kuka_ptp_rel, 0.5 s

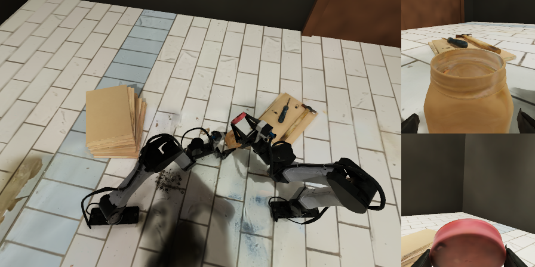R joints 44 75 20 78 2 -3, 268 -130 310, 69 61 38, 66 -75 3, 63. L joints -53 149 74 74 17 0, 327 -130 42, 35 -94 -1, -94 -35 0, 91. Camera -185 41 991, 51 -3 -86, -4 -100 1

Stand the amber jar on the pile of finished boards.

R: PTP_REL {A1 -3.26, A2 3.92, A3 -3.86, A4 -0.48, A5 -0.62, A6 1.62}
R: GRIP(21.7)
L: PTP_REL {A1 0.00, A2 0.15, A3 0.01, A4 0.72, A5 0.00, A6 -0.17}
L: GRIP(29.7)
